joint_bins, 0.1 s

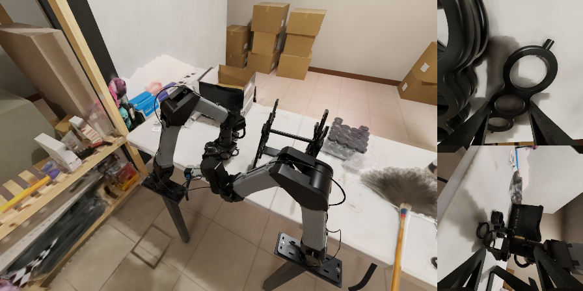R joints 86 110 53 35 43 -76, 154 155 125, 74 62 -28, 20 19 96, 78. L joints -29 112 71 -50 0 -19, 299 146 13, -1 0 -100, -16 -99 0, 59. Camera -276 -107 706, 63 32 -71, 45 -89 0

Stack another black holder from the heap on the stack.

128 128 128 128 128 128 216 128 127 131 125 128 128 133
